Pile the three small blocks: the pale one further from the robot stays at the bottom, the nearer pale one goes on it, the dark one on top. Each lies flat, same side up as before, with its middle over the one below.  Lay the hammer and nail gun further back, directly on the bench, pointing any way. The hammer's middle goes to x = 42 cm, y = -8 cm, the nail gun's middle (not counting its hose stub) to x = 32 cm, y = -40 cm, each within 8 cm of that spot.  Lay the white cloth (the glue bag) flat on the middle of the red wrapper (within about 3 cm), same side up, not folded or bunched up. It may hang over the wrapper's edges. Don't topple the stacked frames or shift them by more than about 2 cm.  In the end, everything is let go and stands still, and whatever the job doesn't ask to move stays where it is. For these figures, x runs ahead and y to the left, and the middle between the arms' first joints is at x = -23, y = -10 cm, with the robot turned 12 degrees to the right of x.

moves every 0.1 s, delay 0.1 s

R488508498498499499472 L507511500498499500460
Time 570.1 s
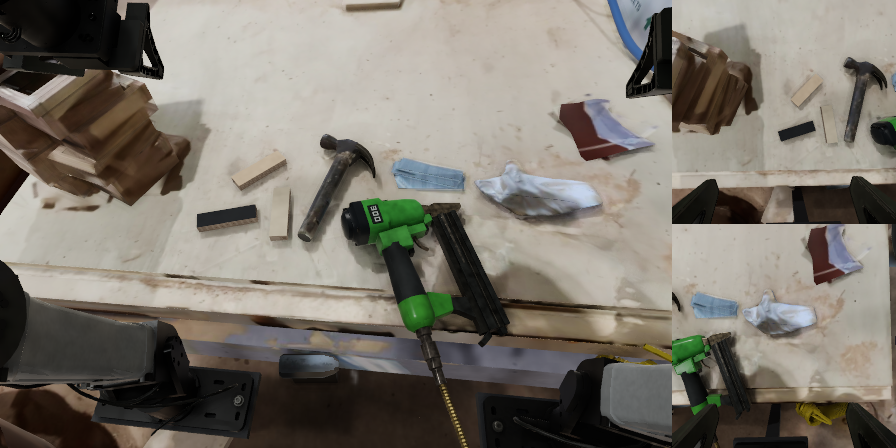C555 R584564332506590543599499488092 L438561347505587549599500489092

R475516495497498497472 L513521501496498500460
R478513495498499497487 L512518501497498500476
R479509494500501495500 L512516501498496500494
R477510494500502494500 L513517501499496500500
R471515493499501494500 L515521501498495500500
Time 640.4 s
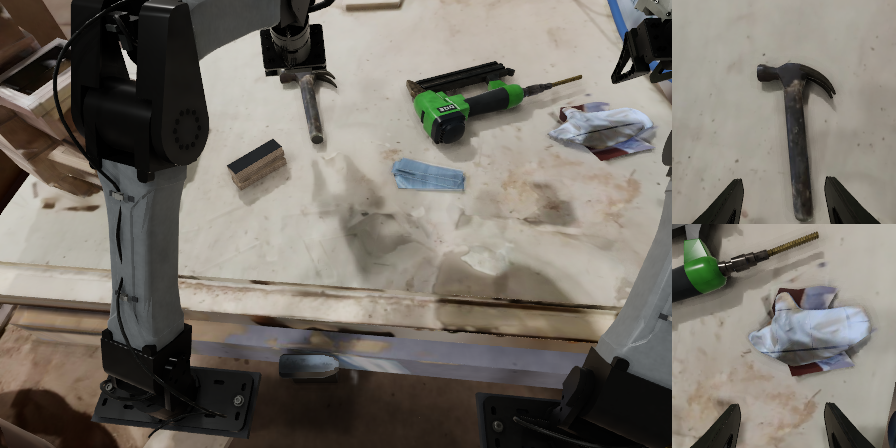C555 R617601388498594533600501502061 L478605414492578562599501511058

R504491496
R504493495
R504494496
R504495496
R504495496
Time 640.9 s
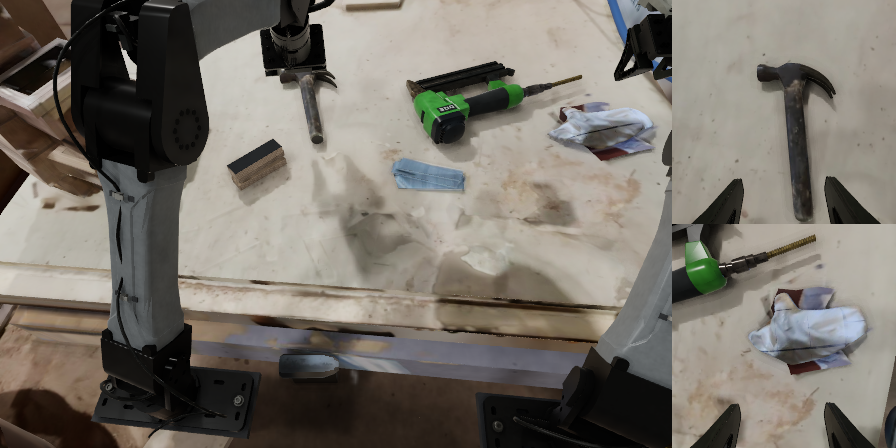C555 R617600388499594534600500502061 L478605414492578562599501511058

R503497496
R503498495
R503497495
R503498495
R503498495
R503498495
R503498495
R503498495
R503498495
R503498495
R503498495
R503498495
R503498495
R503498495
R503498495
R503498495
R503498495
R503498495
R503498495
R503498496
R502498496
R502498496
R502497497
R502497497
R502497497
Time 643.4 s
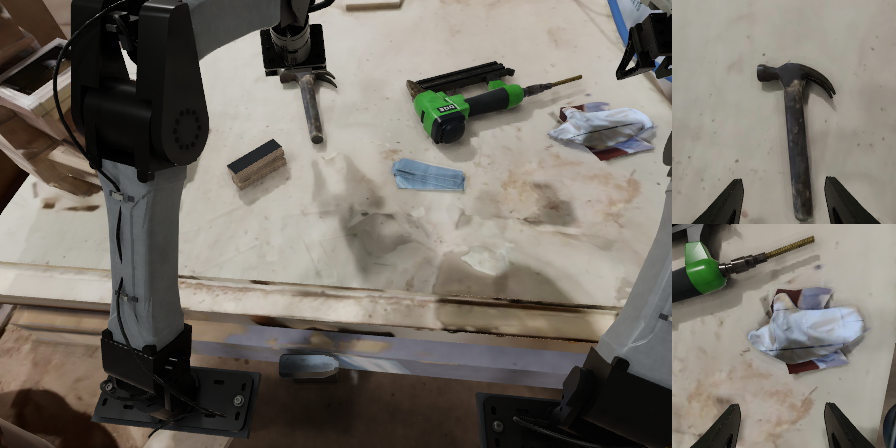C555 R617599388499594534600500502061 L478605414492578562599501511058

R502498498
R502499497
R502499497
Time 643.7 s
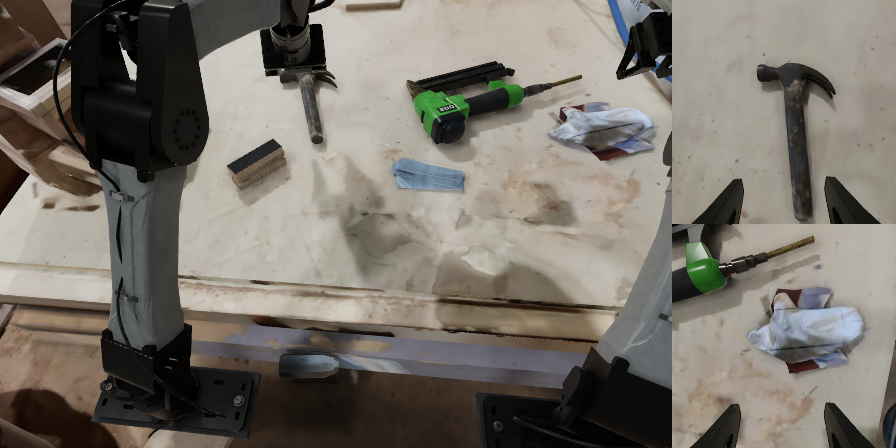C555 R617599388499594534600500502061 L478605414492578562599501511058

done
